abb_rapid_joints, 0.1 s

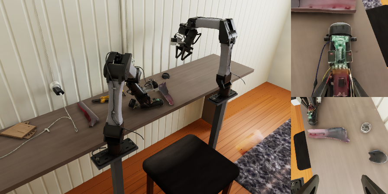R joints 2 95 89 -82 -34 -67, 298 -287 200, -1 58 -82, 94 -27 -20, 72. L joints -50 107 64 -27 28 52, 195 57 32, -16 -51 -85, -96 28 2, 37. Camera -690 751 803, 67 -51 -54, -61 -80 0
T_ROB_R: MoveAbsJ [2.5,95.3,88.9,-81.6,-34.5,-67.2], vmax, fine, tool0;
T_ROB_R: g_MoveTo 71.5;
T_ROB_L: MoveAbsJ [-49.8,107.0,63.7,-27.4,27.5,51.6], vmax, fine, tool0;
T_ROB_L: g_MoveTo 36.6;

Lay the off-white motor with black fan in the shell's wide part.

T_ROB_R: MoveAbsJ [11.3,94.8,84.4,-72.2,-34.5,-55.2], vmax, fine, tool0;
T_ROB_L: MoveAbsJ [-50.7,101.2,60.5,-26.7,25.5,44.3], vmax, fine, tool0;
T_ROB_L: g_MoveTo 0.0;
